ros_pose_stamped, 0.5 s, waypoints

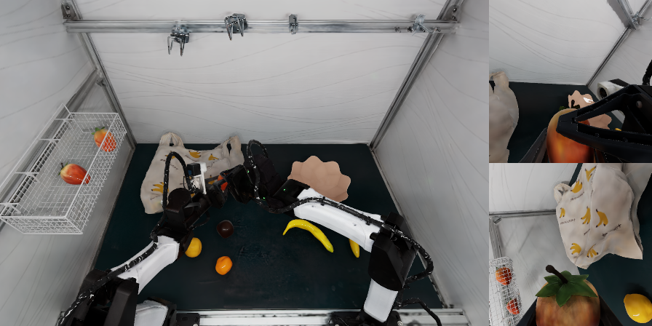R 360 119 249, 57 67 -48, -31 -37 -88, 49. L 359 127 253, 79 -62 -2, -54 -70 47, 41. Camera -128 74 902, 65 -1 -76, -1 -100 1
right_pose: {position: {x: 0.3600, y: 0.1188, z: 0.2495}, orientation: {x: -0.808, y: 0.298, z: -0.176, w: 0.477}}
right_gripper: {position: 0.0487}
left_pose: {position: {x: 0.3592, y: 0.1266, z: 0.2535}, orientation: {x: 0.711, y: -0.063, z: 0.588, w: 0.381}}
left_gripper: {position: 0.0410}

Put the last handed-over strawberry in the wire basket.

right_pose: {position: {x: 0.3616, y: 0.1105, z: 0.2499}, orientation: {x: -0.813, y: 0.290, z: -0.170, w: 0.475}}
right_gripper: {position: 0.0696}
left_pose: {position: {x: 0.3503, y: 0.1316, z: 0.2461}, orientation: {x: 0.725, y: -0.064, z: 0.572, w: 0.378}}
left_gripper: {position: 0.0337}
